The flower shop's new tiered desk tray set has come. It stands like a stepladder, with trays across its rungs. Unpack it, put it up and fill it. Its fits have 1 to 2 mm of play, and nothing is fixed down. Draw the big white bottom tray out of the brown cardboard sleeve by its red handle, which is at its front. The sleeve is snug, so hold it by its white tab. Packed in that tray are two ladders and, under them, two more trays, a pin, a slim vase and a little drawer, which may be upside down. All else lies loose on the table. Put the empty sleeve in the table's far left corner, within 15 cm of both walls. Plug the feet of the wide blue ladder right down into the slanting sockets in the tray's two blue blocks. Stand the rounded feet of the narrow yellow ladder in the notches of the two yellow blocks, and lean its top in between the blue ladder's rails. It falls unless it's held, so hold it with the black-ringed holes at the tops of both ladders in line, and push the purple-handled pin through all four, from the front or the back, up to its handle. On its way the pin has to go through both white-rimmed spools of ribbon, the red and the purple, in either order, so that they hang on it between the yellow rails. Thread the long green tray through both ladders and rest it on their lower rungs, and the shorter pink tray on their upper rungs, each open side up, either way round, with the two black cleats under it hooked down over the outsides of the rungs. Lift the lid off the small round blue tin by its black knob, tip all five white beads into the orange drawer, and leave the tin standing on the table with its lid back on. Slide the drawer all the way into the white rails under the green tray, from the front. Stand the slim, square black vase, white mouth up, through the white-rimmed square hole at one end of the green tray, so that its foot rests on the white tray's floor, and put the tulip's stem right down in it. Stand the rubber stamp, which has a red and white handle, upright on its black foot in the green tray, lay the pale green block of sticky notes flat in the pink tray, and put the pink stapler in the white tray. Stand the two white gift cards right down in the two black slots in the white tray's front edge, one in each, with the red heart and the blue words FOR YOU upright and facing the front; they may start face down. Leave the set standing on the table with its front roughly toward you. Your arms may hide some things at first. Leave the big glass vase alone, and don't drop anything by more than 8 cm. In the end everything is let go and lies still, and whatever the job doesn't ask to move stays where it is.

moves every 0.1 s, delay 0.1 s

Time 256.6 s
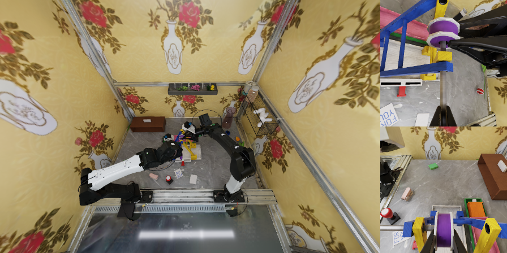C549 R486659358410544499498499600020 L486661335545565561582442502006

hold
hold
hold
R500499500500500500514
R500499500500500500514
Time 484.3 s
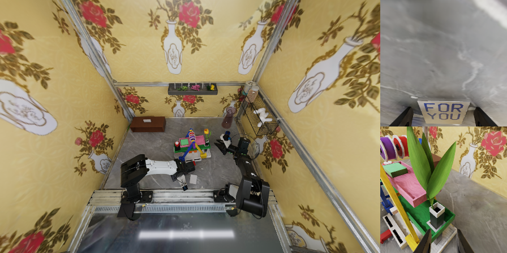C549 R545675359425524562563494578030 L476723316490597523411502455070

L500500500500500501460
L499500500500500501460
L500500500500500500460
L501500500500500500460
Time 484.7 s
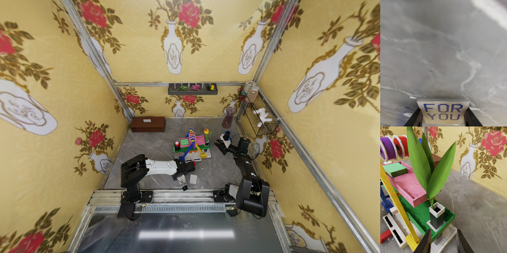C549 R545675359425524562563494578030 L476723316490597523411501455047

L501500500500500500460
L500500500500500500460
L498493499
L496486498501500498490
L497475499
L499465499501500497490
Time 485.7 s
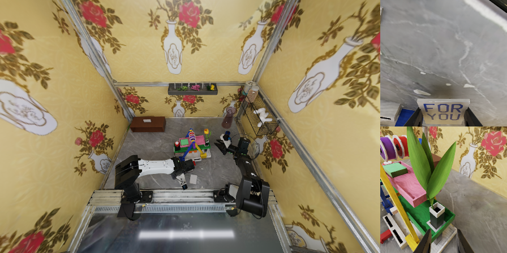C549 R545675359425524562563494578030 L477714316494597525411506454047

L509484504503485484490
L510486505504482480490
L511488505504480478490
L513488506504479477490
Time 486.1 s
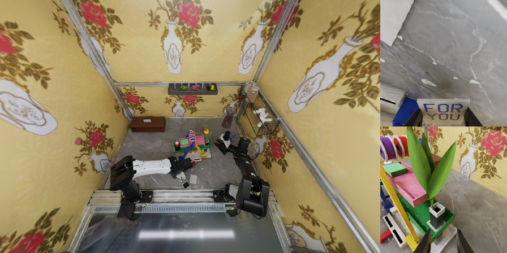C549 R545675359425524562563494578030 L477712317503596528422520441047

L517487506504478475490
L518486506504478474490
L518486506505478474490
L519485507505478474490
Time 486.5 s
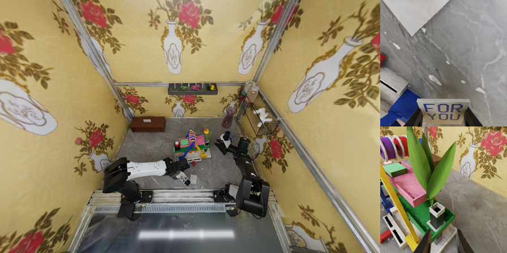C549 R545675359425524562563494578030 L478712318512594532437533430047

L519484508505478473490
L519483509506477473490
L519482510506477473490
L520481510507478472490
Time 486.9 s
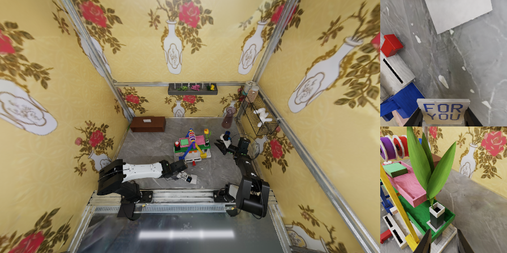C549 R545675359425524562563494578030 L480711320523589540462546420047

L520480510507478472490
L519479510507478472490
L520478510507477471490
L519477511507477471490
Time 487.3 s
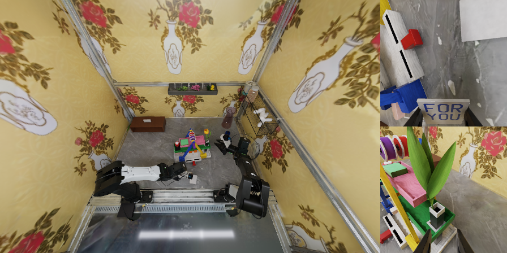C549 R545675359425524562563494578030 L482711321530582549487555417047

L518477511507477471490
L518476511507477470490
L517476511507477470490
L516476510507477470490
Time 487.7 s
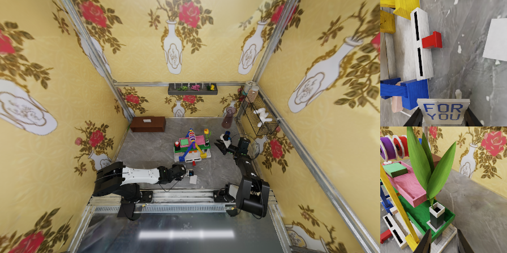C549 R545675359425524562563494578030 L485710322533574558510558419047

L515477511507476470490
L514479511507476471490
L513482510506476472490
L512482510506476472490
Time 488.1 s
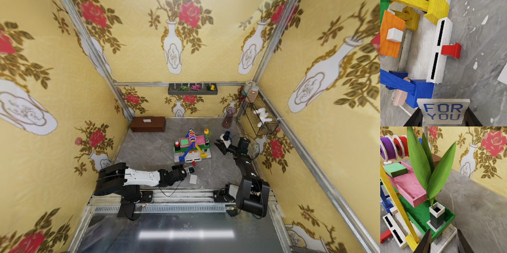C549 R545675359425524562563494578030 L487708324535564568537557427047

L511481509506476471490
L509481509507476471490
L509480509507476471490
L509480509507476471490
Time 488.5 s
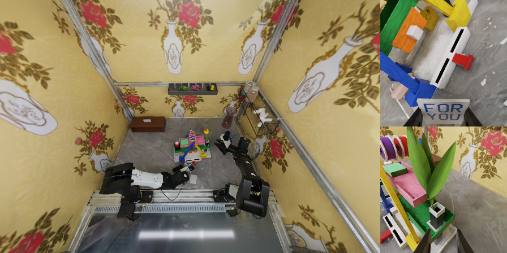C549 R545675359425524562563494578030 L489708325531555577561551439047

L510479509507476471490
L511478509507477470490
L511477508507477470490
L509479507507476471490
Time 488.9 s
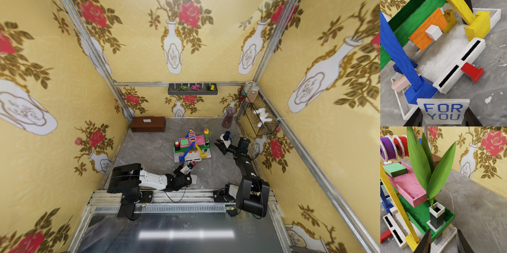C549 R545675359425524562563494578030 L490707327524547585580541455047

L508480507507476471490
L506482506507476473490
L502485505507476475490
L501486504507477476490
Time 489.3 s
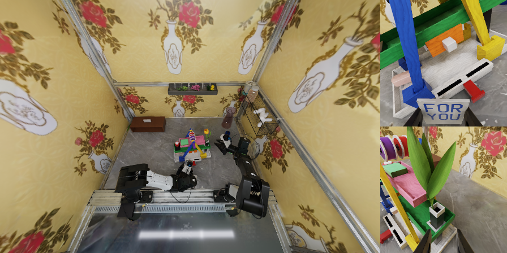C549 R545675359425524562563494578030 L494705329514539591594523475047

L500487504508477476490
L499488504508477477490
L500487503508478478490
L501485503509479479490
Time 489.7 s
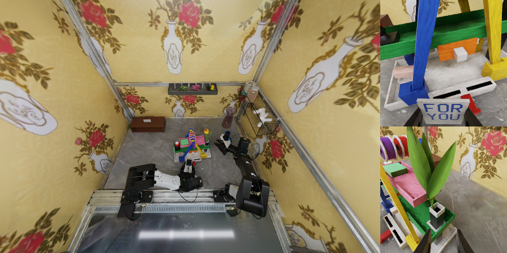C549 R545675359425524562563494578030 L496705331502535594600504497047

L501484503509482481490
L502484505510485483490
L500488507509489487490
L500492510508492491490
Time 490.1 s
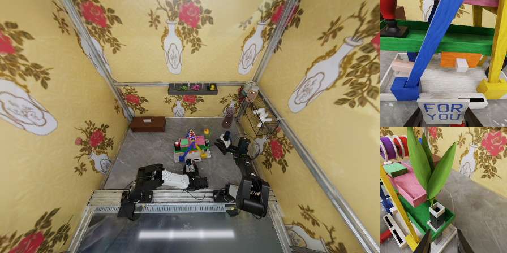C549 R545675359425524562563494578030 L499703332493531595598485513047

L498496513507496494490
L497498516506497496490
L497498516506498498490
L499495511506499499490
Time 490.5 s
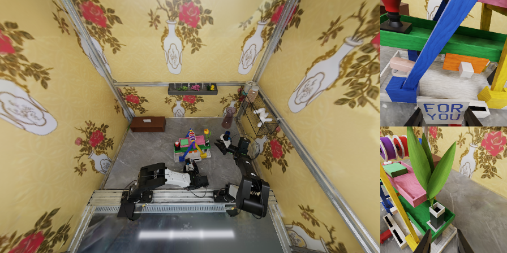C549 R545675359425524562563494578030 L498705336491530595597481515047

L500494508505500500490
L498495507505499501490
L496496508505499501490
L496497508504499501490
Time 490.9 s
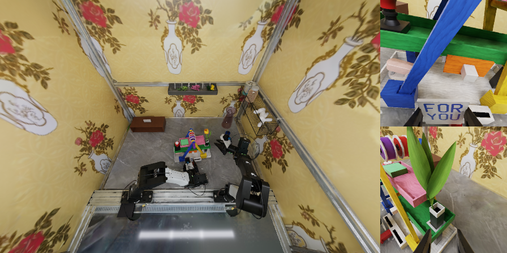C549 R545675359425524562563494578030 L498706338491530595597481515047

L495498508504499502490
L497496506504499501490
L498495504504499501490
L499495503504499501490
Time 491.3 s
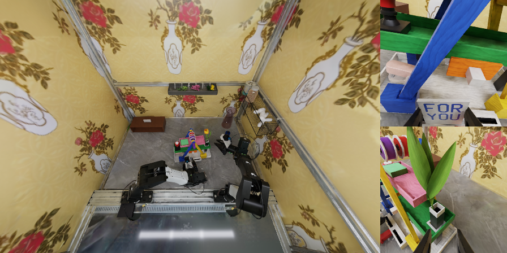C549 R545675359425524562563494578030 L497707340491529595597482515047

L498495502504499501490
L497495502504499501490
L497495502504498501490
L497495502503498501490
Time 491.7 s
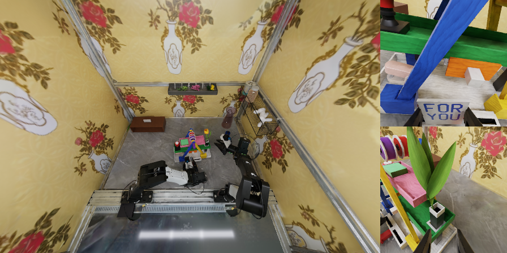C549 R545675359425524562563494578030 L497707340491528596597482515047

L498496501
L500496501
L501497500
L502498500
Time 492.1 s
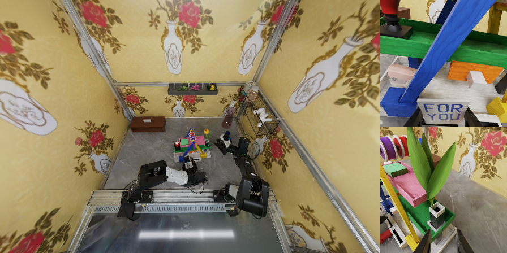C549 R545675359425524562563494578030 L496706340489526596597483515047

L502498500
hold
hold
hold
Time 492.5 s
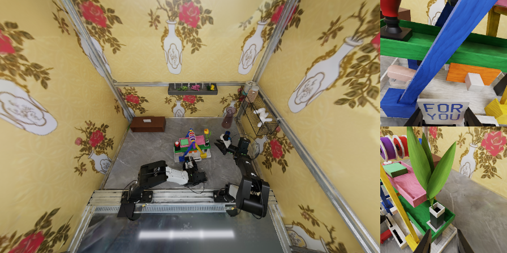C549 R545675359425524562563494578030 L497706340489526596597482516047

hold
L501502499501501500490
L501503498502501500490
L501505498
L499507498
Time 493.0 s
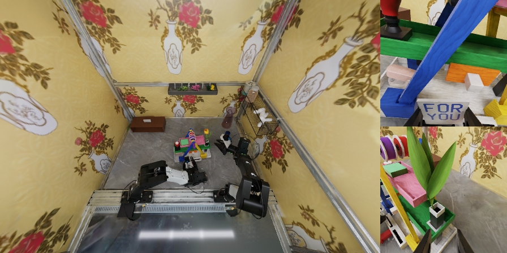C549 R545675359425524562563494578030 L497706341489525596597480516047

L498508498
L497509498
L497507498
L497505498
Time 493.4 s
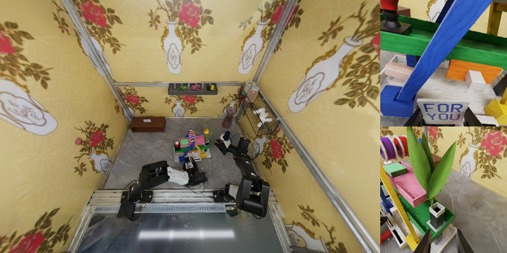C549 R545675359425524562563494578030 L497708341489524596597480516047

L498504498
L498503498
L498503498500500503490
L498503498
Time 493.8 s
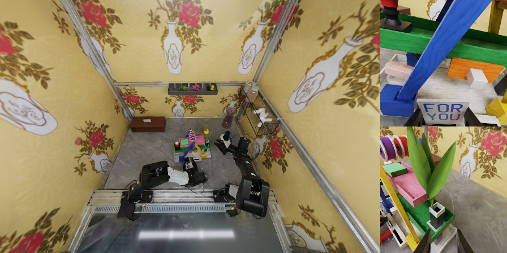C549 R545675359425524562563494578030 L497708341489524596597480516047

L498502499
hold
L501498500
L501498500
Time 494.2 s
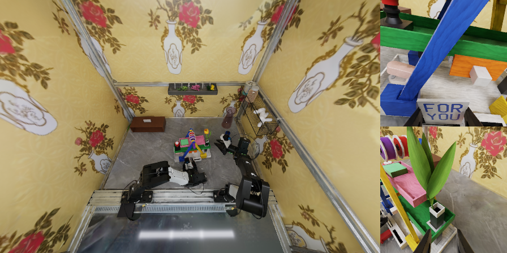C549 R545675359425524562563494578030 L496709341488524596597482516047

L501498500
L502498500
L502498500
L502498500
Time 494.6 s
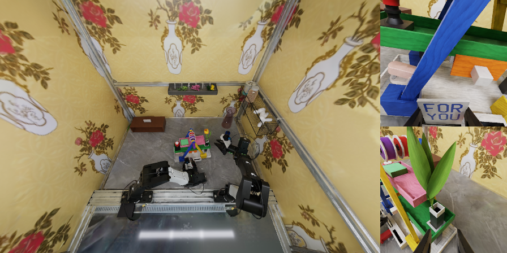C549 R545675359425524562563494578030 L496709341488524596597482516047

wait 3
L499500499
L497500499
L494499500
L492500501
L490500501
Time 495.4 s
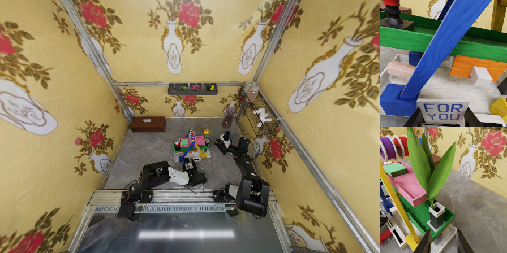C549 R545675359425524562563494578030 L495710340488524596597482516047

L491497501
L493496500
L494496499
L494497499499500506490
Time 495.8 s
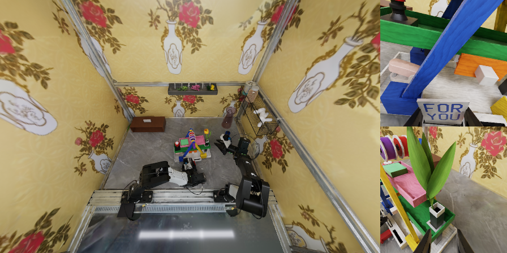C549 R545675359425524562563494578030 L495710340489524597596479516047

L495498499499500509490
L495498500498500511490
L496500500498500512490
L497502501498500513490
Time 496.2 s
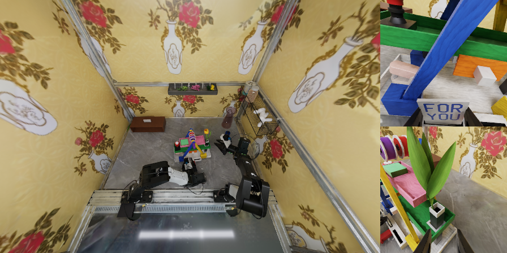C549 R545675359425524562563494578030 L495709340488524596597483516047

L498504501498500514490
L500506500498500513490
L502507499498501512490
L501505499499501509490
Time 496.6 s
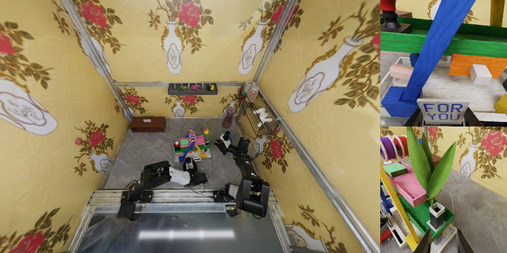C549 R545675359425524562563494578030 L496709341486524596598492517047

L500507500499501507490
L501508500499501506490
L501507500499501505490
L501505500499501504490
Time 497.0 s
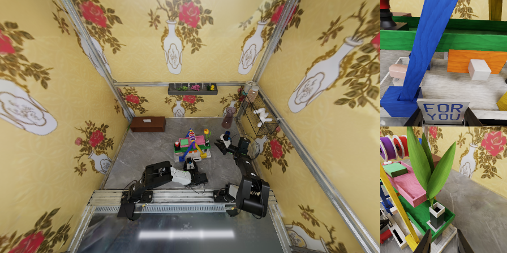C549 R545675359425524562563494578030 L496711341485524596599496516047

L500503500499500503490
L500503500500500503490
L500503500
L499503499
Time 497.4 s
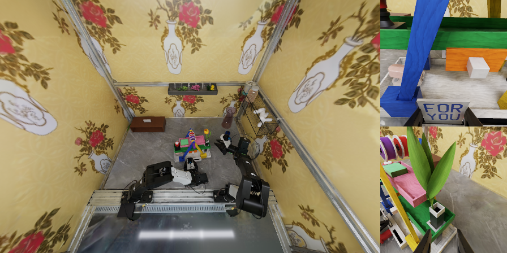C549 R545675359425524562563494578030 L496711341485524596599497516047

L500502500
L500501500
hold
hold
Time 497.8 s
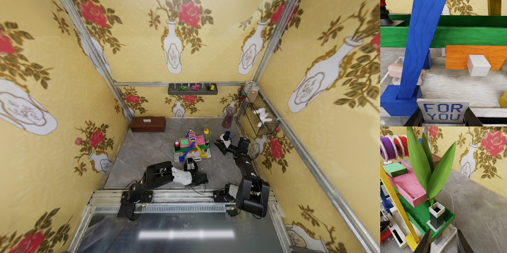C549 R545675359425524562563494578030 L496712341484524596599498516047

hold
L500500500500500501514
L500500500500500500512
L499500500500500500510
hold
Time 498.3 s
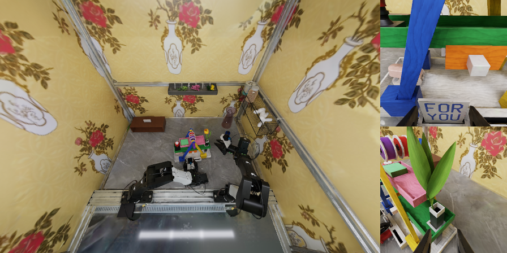C549 R545675359425524562563494578030 L496711341484523596599498516059

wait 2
L497499490499500501500
L495497481499499502500
L501495475499500500500
L505494474
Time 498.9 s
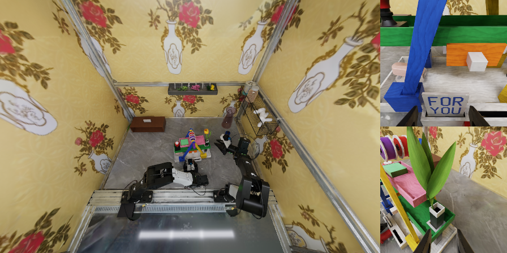C549 R545675359425524562563494578030 L498710336485524596599499515058

L499497483
L494499492
L492504491496500501500
L497506486493503501500
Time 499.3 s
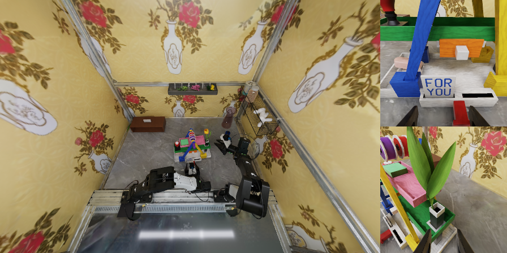C549 R545675359425524562563494578030 L499709331486524596599499514058

L500508473488507501512
L504507461483510500512
L506501468485508498507
L507498467485509497500
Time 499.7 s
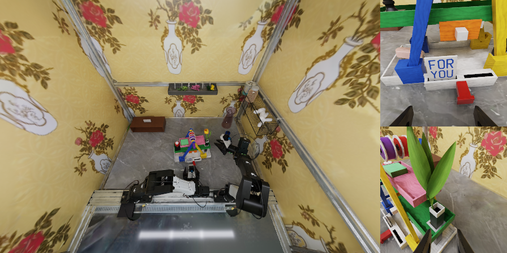C549 R545675359425524562563494578030 L500712322494532594600502505069

L505501467484509498500
L503503468484509500500
L505501468485509499500
L505500472487508499500
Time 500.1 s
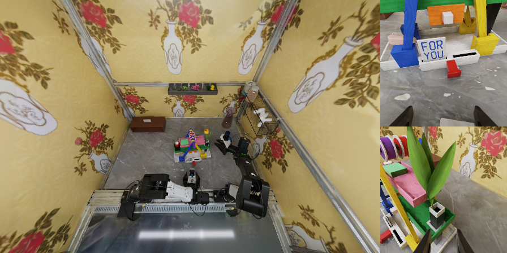C549 R545675359425524562563494578030 L502713313503543590600502496070

L502500477489506499500
L502500481490505499500
L501499483491504499500
L500498488492503499500
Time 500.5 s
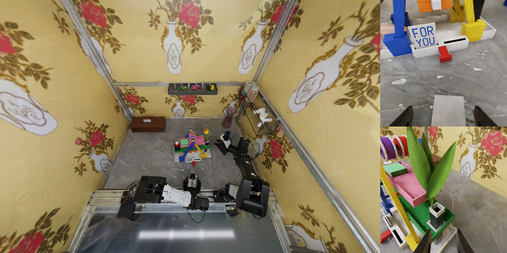C549 R545675359425524562563494578030 L503714307508549587599502490070

L500497489493503498500
L500497489493502498500
L501497488494503498500
L501496487493503498500
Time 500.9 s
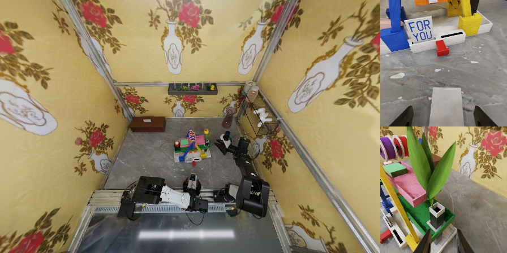C549 R545675359425524562563494578030 L503714304510551585599502487070

L501496489494503498500
L500495493495502498500
L500496495495501499500
L499496497496500499500
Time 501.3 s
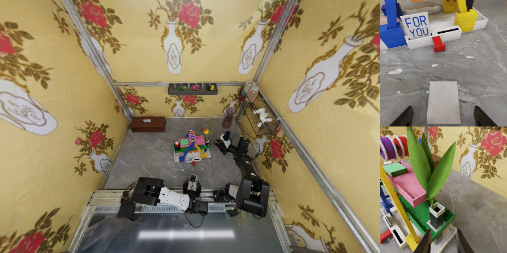C549 R545675359425524562563494578030 L504714302512553584599501485070

L499496497496500499500
L499496497496500499500
L499496497497500499500
L499497498
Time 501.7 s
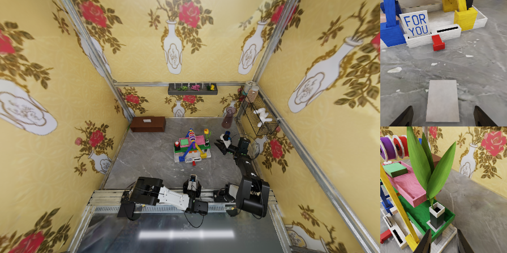C549 R545675359425524562563494578030 L504713301513555583599499485070

L498500499
hold
hold
hold
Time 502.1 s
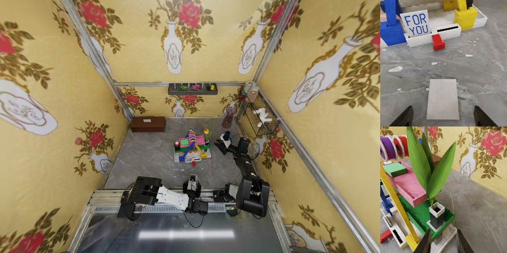C549 R545675359425524562563494578030 L504713301513556582599500485070

hold
L501506500500500499500
L502511500500500498500
L502516500
L503519500
L503520500
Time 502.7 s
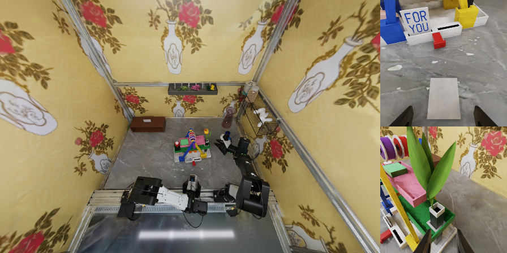C549 R545675359425524562563494578030 L504715301514556582599498485070

L502521500
L501520501
L500519502500500501500
L500519502
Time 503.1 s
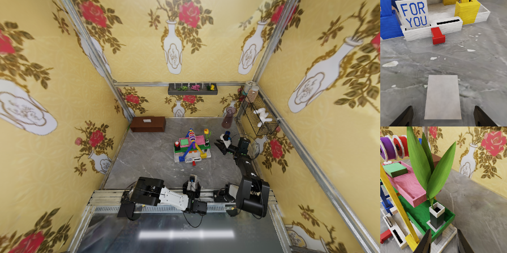C549 R545675359425524562563494578030 L504718301514556582599497485070

L499519503
L499517502
L500514502
L501511502
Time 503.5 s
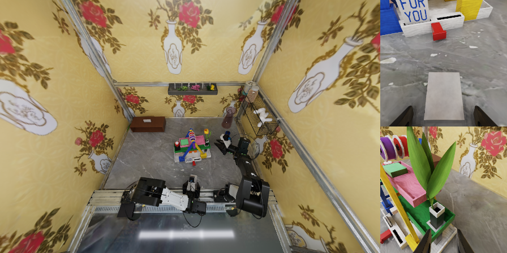C549 R545675359425524562563494578030 L503720301514556582599497485070

L500510502
L500510502
L500510502
L500509502
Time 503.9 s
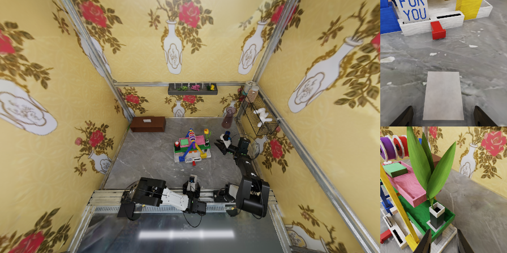C549 R545675359425524562563494578030 L503721301514556582599497485070

L500505501
L501502500
L501502500
L501502500
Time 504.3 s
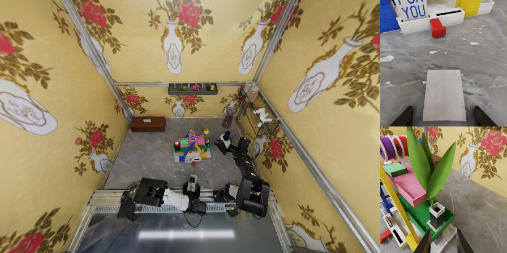C549 R545675359425524562563494578030 L503722301514556582599499484070

L501502500
L500502499
hold
hold
